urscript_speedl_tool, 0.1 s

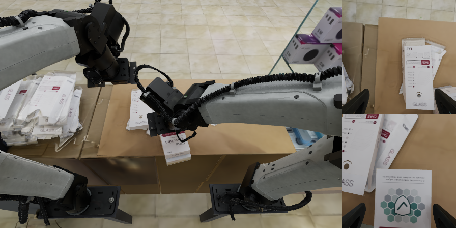R 2 480 305, -15 88 46, 97 4 24, 93. L -161 389 399, 0 91 41, 100 -4 9, 93. Camera 555, 1 82 58, 100 -2 0

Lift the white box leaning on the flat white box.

speedl(in_tool([0.055, -0.002, -0.112, 0.10, 0.09, -0.01]), a=5) # right
rq_move(0) # right
speedl(in_tool([-0.023, 0.057, 0.066, 0.00, 0.00, 0.00]), a=5) # left
rq_move(1) # left
